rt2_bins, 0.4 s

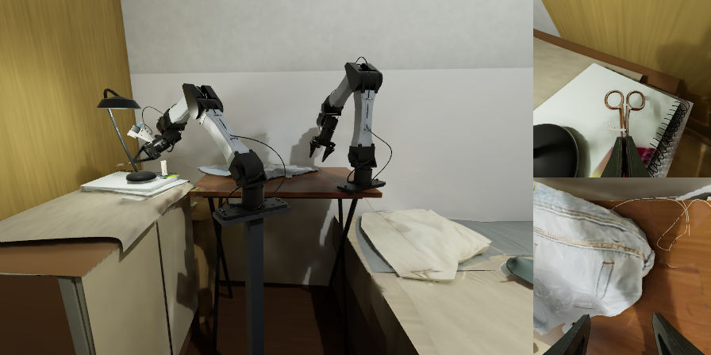R 294 -268 68, 16 28 -95, -46 -83 -32, 61. L 506 487 91, 7 85 -52, 100 -8 0, 6. Camera -584 529 262, 84 -49 -24, -51 -86 0

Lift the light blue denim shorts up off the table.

0 128 128 120 128 128 128 84 129 131 119 130 127 132 255
